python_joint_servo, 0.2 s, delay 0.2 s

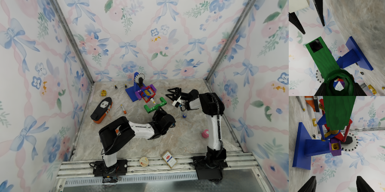R joints 5 139 71 88 -71 -69, 471 -106 137, 22 97 11, 1 -11 99, 55. L joints -63 103 52 20 -57 88, 314 -11 147, 95 -5 -30, -25 42 -87, 36. Camera -123 113 859, 62 -3 -78, -5 -100 1
right.servo_j([0.084, 2.427, 1.239, 1.527, -1.246, -1.211])
right.gripper.move(0.055)
left.servo_j([-1.103, 1.797, 0.909, 0.341, -0.996, 1.527])
left.gripper.move(0.036)

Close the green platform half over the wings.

right.gripper.move(0.056)
left.servo_j([-1.066, 1.772, 0.870, 0.426, -0.930, 1.584])
left.gripper.move(0.000)
